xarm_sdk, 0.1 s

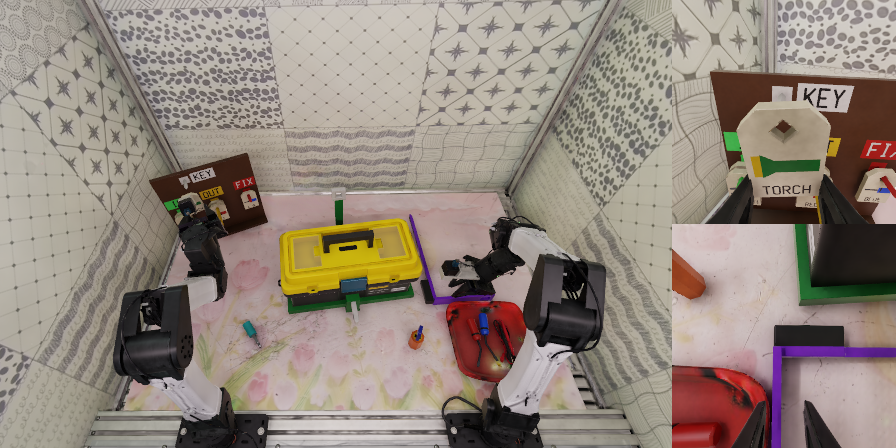R 321 -279 65, -6 54 -84, 100 8 -2, 28. L 477 415 220, 90 43 -1, 43 -90 4, 46. Camera -107 29 895, 62 2 -78, 0 -100 -2
right.set_servo_cartesian([320.9, -278.6, 65.0, -178.7, -32.8, 94.0])
right.set_gripper_position(261)
left.set_servo_cartesian([477.4, 415.5, 220.4, 105.7, -87.6, 99.6])
left.set_gripper_position(420)

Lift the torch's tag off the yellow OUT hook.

right.set_servo_cartesian([320.9, -278.6, 65.0, -178.5, -32.9, 93.9])
right.set_gripper_position(253)
left.set_servo_cartesian([493.9, 429.3, 205.0, 181.2, -87.5, 22.5])
left.set_gripper_position(1)
